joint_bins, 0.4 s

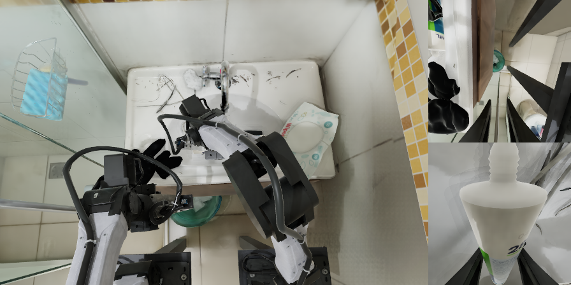R joints 29 125 73 -38 15 -61, 345 -28 -46, 13 -22 -97, 99 2 13, 49. L joints 5 71 33 -53 16 90, 165 140 44, 1 -26 -97, -100 -9 1, 22. Camera 136 12 769, 26 -2 -97, -4 -100 1

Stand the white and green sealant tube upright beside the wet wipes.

130 99 115 113 129 130 104 128 128 128 128 128 128 62
